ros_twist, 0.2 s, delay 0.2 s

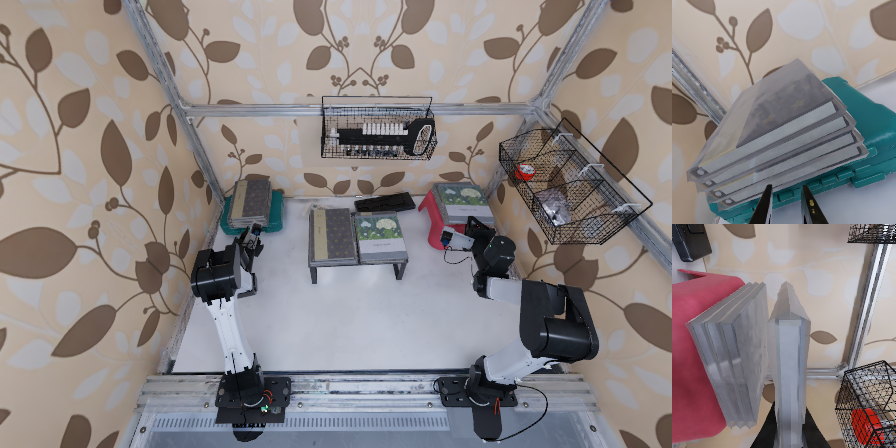R 452 -360 199, 100 -3 -3, 3 0 100, 12. L 508 399 87, 100 8 -6, 4 -85 -52, 19. Camera -120 71 887, 63 1 -77, 0 -100 -1

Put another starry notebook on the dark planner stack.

right_twist: {linear: {x: 0.034, y: -0.026, z: -0.038}, angular: {x: 0.00, y: 0.00, z: 0.00}}
right_gripper: {position: 0.000}
left_twist: {linear: {x: -0.214, y: -0.171, z: 0.069}, angular: {x: 0.53, y: 0.17, z: 0.06}}
left_gripper: {position: 0.033}
